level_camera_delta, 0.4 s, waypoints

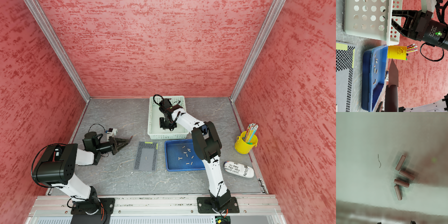R -14 828 563, -18 95 26, 98 16 12, 24. L -231 782 428, 93 13 35, 12 -99 6, 10. Camera 888, 0 77 64, 100 0 0

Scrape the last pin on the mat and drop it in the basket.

R487442471497499493501 L497503499499499500490
